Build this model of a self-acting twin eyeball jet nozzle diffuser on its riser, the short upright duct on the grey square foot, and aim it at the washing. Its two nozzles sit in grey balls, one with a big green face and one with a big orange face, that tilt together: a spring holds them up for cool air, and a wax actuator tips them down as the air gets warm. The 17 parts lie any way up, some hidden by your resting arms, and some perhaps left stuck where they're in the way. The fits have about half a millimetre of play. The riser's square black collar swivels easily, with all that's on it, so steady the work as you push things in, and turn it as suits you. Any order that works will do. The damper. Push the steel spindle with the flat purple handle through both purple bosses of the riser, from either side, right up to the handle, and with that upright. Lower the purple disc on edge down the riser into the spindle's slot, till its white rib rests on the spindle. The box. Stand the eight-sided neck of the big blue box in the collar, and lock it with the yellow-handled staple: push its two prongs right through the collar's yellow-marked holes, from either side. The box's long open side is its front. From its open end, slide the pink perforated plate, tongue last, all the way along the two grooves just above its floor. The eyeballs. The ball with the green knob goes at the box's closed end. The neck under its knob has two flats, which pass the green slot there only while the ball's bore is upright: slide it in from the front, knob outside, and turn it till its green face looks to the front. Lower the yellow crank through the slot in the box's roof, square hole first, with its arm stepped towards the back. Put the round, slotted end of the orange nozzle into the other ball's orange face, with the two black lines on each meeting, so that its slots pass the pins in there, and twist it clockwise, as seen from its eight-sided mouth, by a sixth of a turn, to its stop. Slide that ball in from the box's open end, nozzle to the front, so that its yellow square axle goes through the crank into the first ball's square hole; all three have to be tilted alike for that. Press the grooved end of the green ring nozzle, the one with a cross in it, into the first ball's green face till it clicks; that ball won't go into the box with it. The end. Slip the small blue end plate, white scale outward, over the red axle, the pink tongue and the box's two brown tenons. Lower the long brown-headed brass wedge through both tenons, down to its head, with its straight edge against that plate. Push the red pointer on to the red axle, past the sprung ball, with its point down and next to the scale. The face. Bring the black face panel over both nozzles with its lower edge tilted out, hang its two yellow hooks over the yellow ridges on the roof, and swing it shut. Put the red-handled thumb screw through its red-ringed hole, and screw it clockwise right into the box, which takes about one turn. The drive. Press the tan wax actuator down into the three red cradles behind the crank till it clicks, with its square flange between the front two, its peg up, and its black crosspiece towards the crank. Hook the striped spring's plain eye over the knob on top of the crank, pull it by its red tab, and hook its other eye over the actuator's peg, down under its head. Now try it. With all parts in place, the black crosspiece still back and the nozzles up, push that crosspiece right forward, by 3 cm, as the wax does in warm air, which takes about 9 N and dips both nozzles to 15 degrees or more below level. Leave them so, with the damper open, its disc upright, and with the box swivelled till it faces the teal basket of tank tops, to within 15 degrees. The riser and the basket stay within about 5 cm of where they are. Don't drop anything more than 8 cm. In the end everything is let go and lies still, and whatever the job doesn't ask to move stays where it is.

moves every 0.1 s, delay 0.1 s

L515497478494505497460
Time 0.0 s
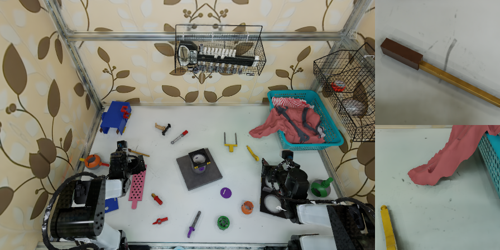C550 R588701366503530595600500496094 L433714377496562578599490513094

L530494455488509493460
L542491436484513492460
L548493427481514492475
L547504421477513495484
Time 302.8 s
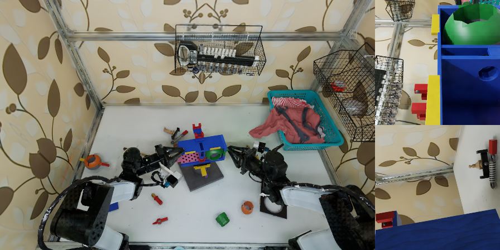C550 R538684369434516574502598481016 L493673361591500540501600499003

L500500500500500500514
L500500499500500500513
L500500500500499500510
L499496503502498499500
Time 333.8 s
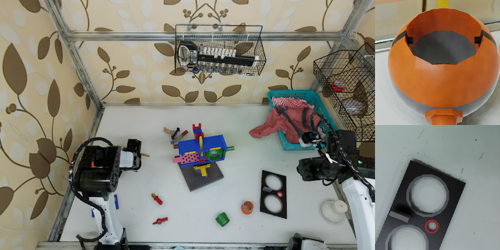C550 R595672339495588546599500511020 L401719371415549520524503597030

L500498502
hold
hold
L500500499500500500470
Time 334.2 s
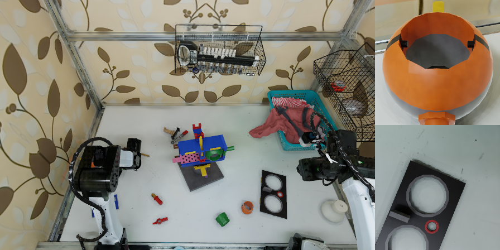C550 R595672339495588546599500511020 L401718372415549521524502597030

L500500499500500500470
L500500499500500500488
L500500499500500500491
L500500499500500500491
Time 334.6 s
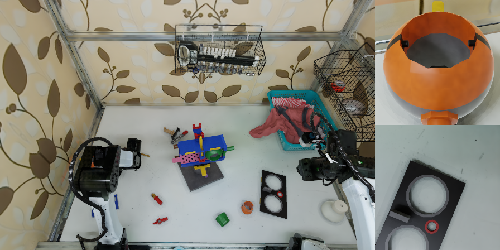C550 R595672339495588546599500511020 L401718372415549520524502597009

L500500499500500500491
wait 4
R495500503503492500512 L501493500
R490499507506484501512 L502485500
R485499509510476501507 L505472500498504498491
R481496511513472501500 L508459500496507495491
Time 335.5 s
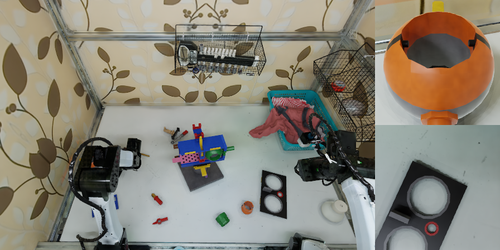C550 R595673340493588547599499516031 L401718371415549520524503597009

R478494512515470501500 L517458500493517491491
R476492513517469501500 L524464499488526487491
R477491513518469501500 L529476497485534486491
R476491512519469500500 L532487493483540487491
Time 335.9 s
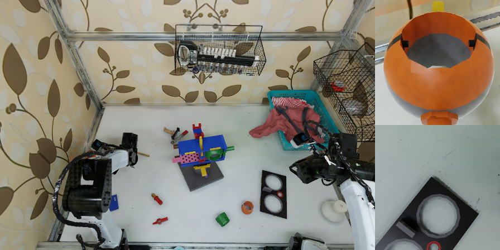C550 R590674343480582553592497540031 L405706371425560529539505592009

R476490512521469499500 L534492493485544490491
R476490511522470499500 L533490496488546492491
R477490511523471499500 L533486500494548496491
R477490511524472498500 L533483503499549498491
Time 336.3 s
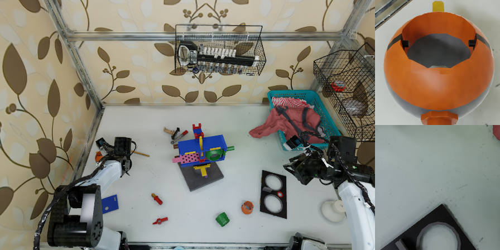C550 R585674346464573559577487563031 L415704365452575545576511564009

R477490511524472498500 L534482505504550501491
R477489511525472498500 L535479508508551502491
R477489511526473498500 L535475511513551505491
R478491511526473498500 L535472513517551507491
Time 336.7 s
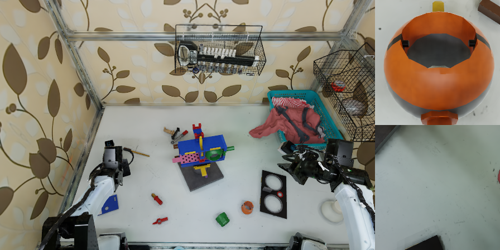C550 R580674349454563562562473574031 L422704361474578557595510530009

R478493510526474498500 L535470513521550509491
R478493510526474498500 L535468513524549511491
R478494510526475498500 L536466513527548512491
R479494510527475497500 L536463513530548514491
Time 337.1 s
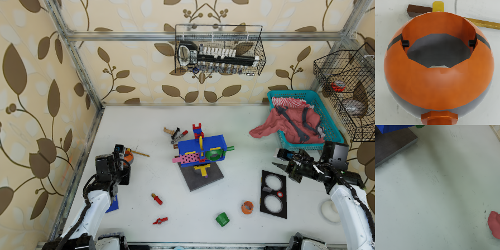C550 R575675352441550563542453578031 L430703359501571571597516483009

R479494509527475497500 L535461512533547515491
R478495508528475497500 L535460511536546516491
R477496507528475498500 L536458509538545517491
R477496506528476498500 L536457507540544518491
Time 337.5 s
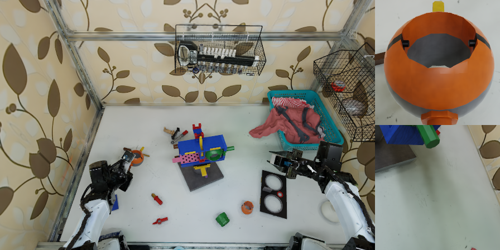C550 R572677355431541560527437573031 L436701359520560578585529455009

R478496506528476498500 L535456506542543519491
R479495505529477498500 L534456504544541520491
R479497505529477499500 L534458502545540520491
R479498503530477499500 L534461499545538521491
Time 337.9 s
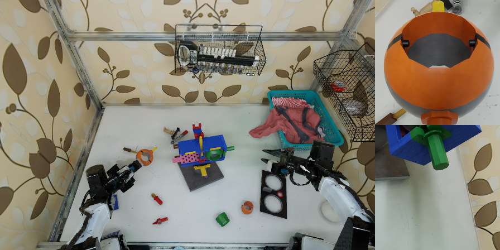C550 R567679358421530554512421560031 L444697359541543580559555441009

R479497503530478499500 L533461497546537521491
R480497503530478499500 L532461495547535521491
R481496502529480499500 L533462494548534521491
R483497501527481500500 L534464492549533521491
